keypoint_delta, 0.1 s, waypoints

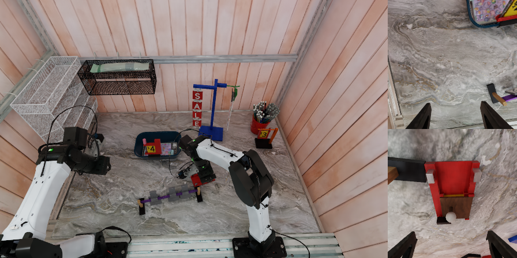R 55 827 420, 22 97 10, -32 -2 95, 87. L -368 685 372, 4 93 36, 99 0 -11, 60. Camera 893, 0 77 64, 100 0 0

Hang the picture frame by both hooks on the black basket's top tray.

R498508503508497495502500502 L500500499495500502504499501
